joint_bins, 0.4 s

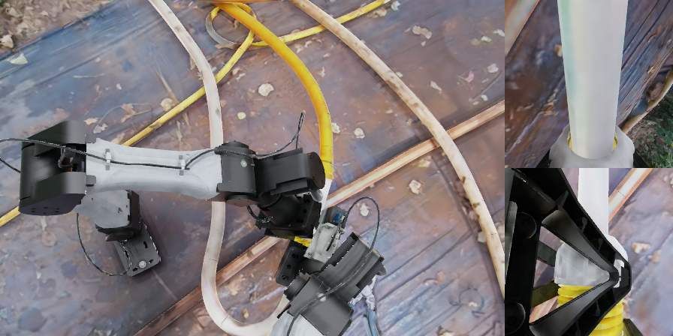R joints 21 84 63 -51 -20 -17, 272 -28 138, 14 42 -89, 67 -70 -23, 48. L joints -22 83 54 -29 24 -76, 299 0 127, 29 -56 -78, 63 -50 59, 46. Camera 150 -75 1003, 13 25 -96, 89 -45 0

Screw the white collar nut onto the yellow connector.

121 131 129 125 115 127 9 129 122 118 142 130 126 1
